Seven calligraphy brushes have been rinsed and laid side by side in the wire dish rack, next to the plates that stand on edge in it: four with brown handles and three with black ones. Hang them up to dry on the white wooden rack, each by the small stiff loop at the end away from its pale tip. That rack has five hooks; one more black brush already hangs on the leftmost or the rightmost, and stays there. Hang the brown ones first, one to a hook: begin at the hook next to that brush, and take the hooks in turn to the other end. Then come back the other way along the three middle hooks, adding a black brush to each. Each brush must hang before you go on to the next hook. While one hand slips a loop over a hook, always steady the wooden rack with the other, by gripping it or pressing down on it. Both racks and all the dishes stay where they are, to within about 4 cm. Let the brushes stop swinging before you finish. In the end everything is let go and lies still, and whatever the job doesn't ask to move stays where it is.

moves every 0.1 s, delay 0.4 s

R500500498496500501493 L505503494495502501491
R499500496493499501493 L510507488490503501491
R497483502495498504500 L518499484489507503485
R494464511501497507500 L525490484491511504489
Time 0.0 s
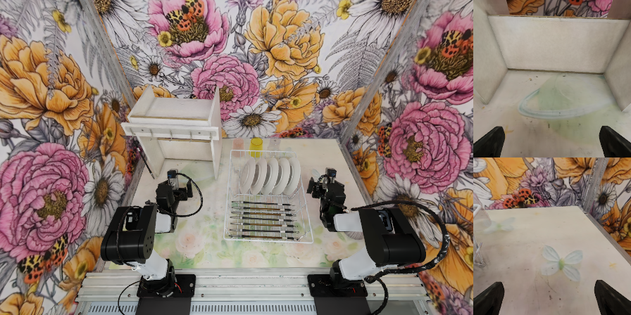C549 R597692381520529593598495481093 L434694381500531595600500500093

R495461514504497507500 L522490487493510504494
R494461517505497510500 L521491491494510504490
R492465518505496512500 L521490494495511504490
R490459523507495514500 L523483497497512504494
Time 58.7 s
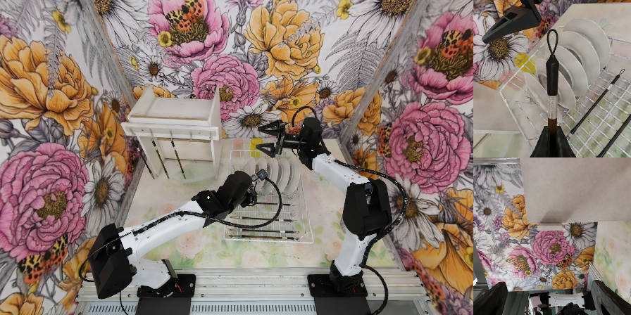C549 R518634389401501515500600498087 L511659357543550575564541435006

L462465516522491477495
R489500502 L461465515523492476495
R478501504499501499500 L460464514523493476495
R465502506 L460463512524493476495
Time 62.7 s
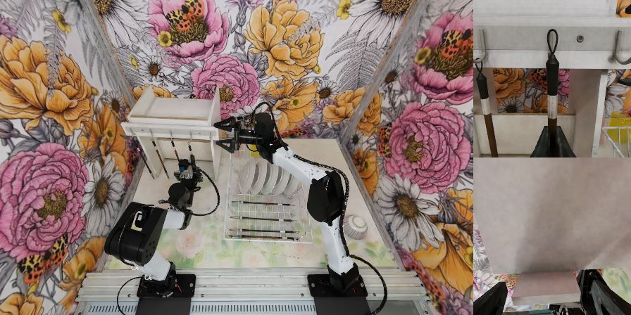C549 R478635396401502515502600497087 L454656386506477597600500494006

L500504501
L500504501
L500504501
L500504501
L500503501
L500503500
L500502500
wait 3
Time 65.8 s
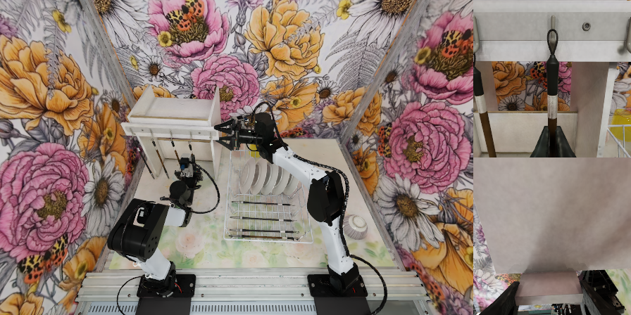C549 R478634396401501515501600498060 L454658389505479598600501495006

L500503504500499500495
L500503504
L499502504
L499502505
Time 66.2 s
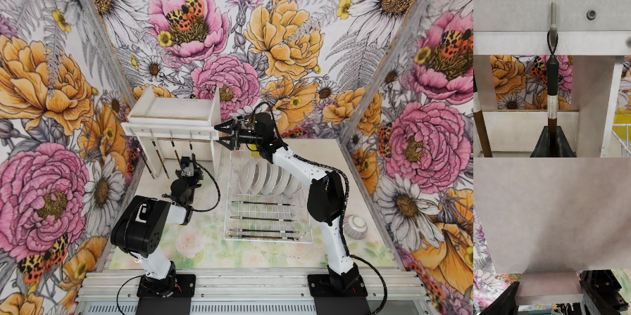C549 R478634396401501515501600498060 L454660391505481598600501495006

L499499505
L499497505
L499497503
L499499502
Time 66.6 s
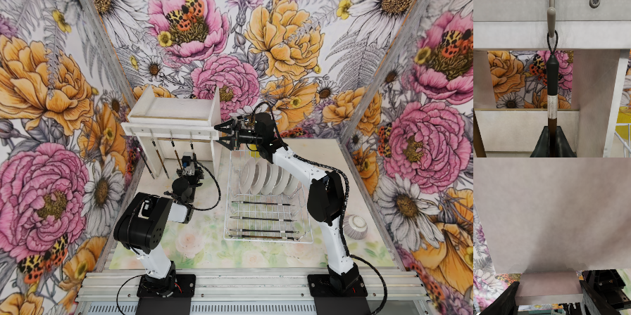C549 R478634396401501515501600498060 L454661393505481598600501495006

L499502501
L500503500
L500503500
L500503500
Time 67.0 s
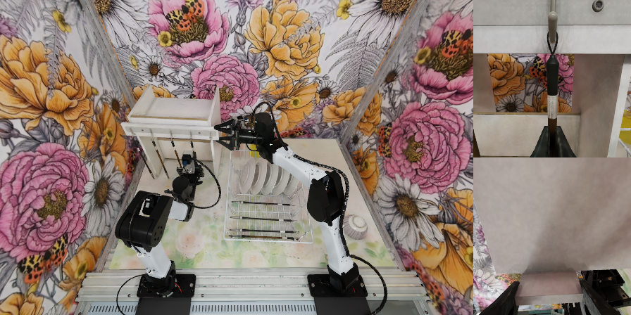C549 R478634396401501515501600498060 L454660394504480598600501496006

L500502500
L500502500
hold
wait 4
L500500499500500500514
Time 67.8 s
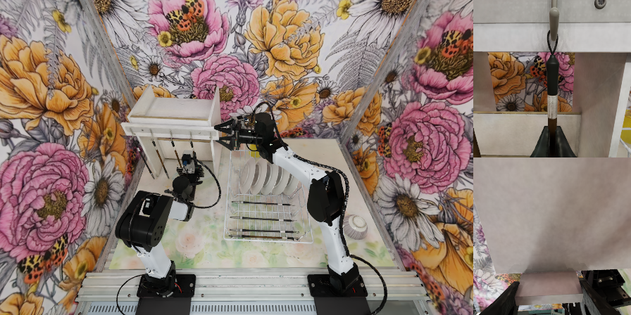C549 R478634396401501515501600498060 L454660395504480598600501496006

L501500499500500500512
L503504490498501501509
L505508480496502502500
R500501500500500500528 L512516471491506505500
R500501500500500500528 L520519466487510507500
R500501502499501499517 L527520467485515509500
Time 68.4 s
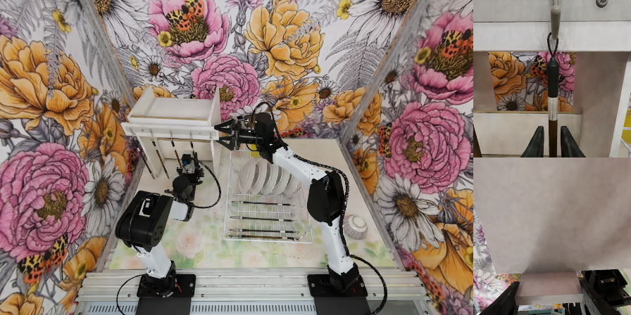C549 R478634396401501515501600498060 L454661395504481598600501497017

R501500503499503499500 L532525467482518510500
R512497502500502500500 L535530468480519511500
R522496500501501500500 L537532468479520511500
R534494495 L536533468479520512500
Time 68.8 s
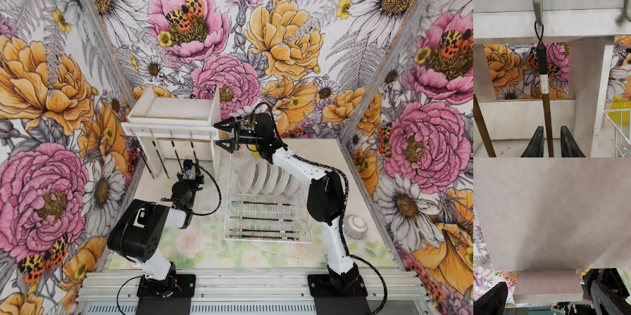C549 R478635395401501513501600499086 L456664387509488599600505492017

R547485492 L534533468479520512500
R555485493 L534531468480520511500
R554484493 L534528469481520511500
R547478489503500502500 L534521470483520510500
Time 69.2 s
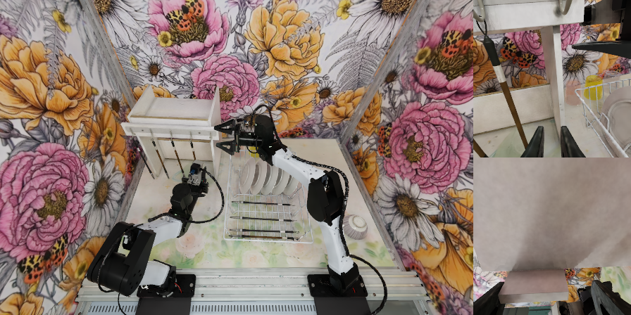C549 R479638395401501512501600499086 L466666378526503597596511474017

R542472484505499503500 L534514472484520509500
R536470483505499503500 L534510472485519509500
R533471485505499502500 L534510471485519509500
R529474487504500502500 L533511471485519509500
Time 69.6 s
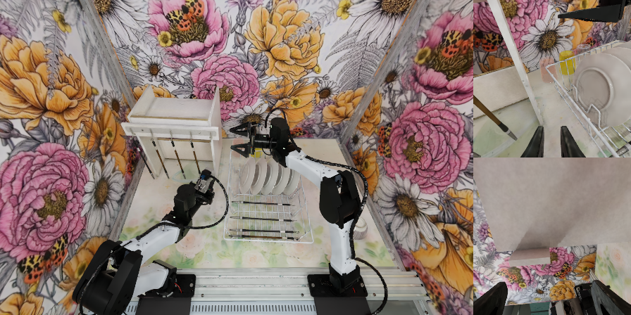C549 R495642395401504515503600494087 L476674369542524588588515454017

R525478488504500502500 L531512471485519509500
R522480489503500502500 L531511471485519509500
R519480490503500501500 L531514471484519509500
R517479491503500501500 L531516470483519510500
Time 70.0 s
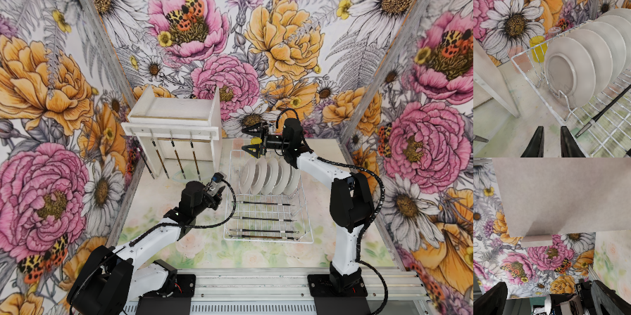C549 R505640393401503514502600495087 L486676362554539574576515437017

R516479491503500501500 L530517470483519510500
R515480491503500501500 L530516469483519510500
R514481491 L529515469483519510500
R514482491503501501500 L528515469483519510500
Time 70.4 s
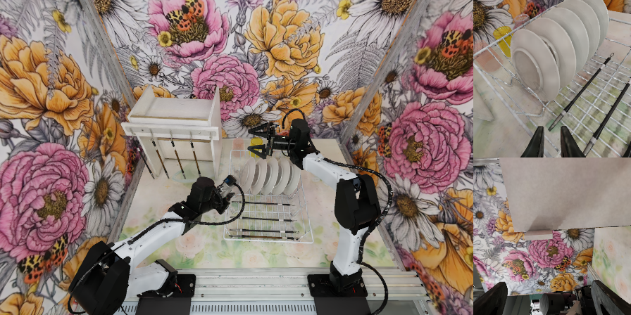C549 R511640392401502514502600496087 L496678355562553558562512423017

R514481491503501501500 L527515468483519510500
R514481491503501501500 L527515467482519510500
R514480492503501501500 L526515466482519510500
R511481492503501501500 L525515466482519511500
